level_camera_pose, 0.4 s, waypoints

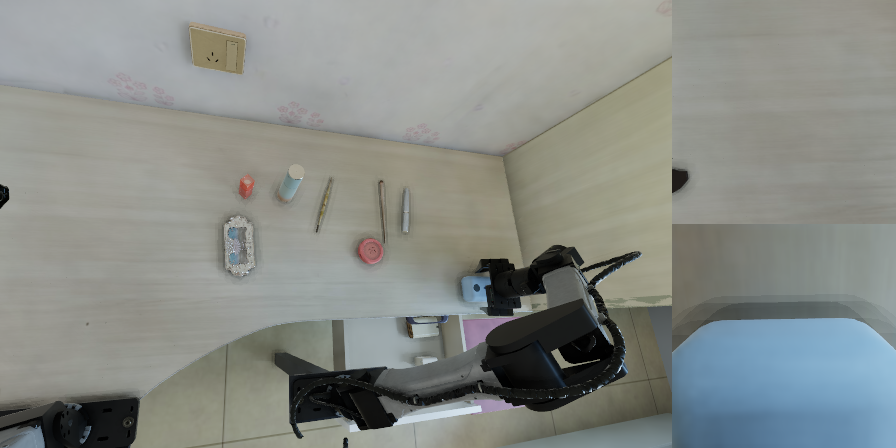R 609 682 82, 13 99 -1, 1 -1 -100, 88. L -267 395 121, 0 88 47, 100 -1 1, 93. Camera 705, 30 91 29, 95 -32 0
R652670270513599499501499400088 L433599280500588547600499501093

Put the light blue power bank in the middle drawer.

R652670270512599499501499400047
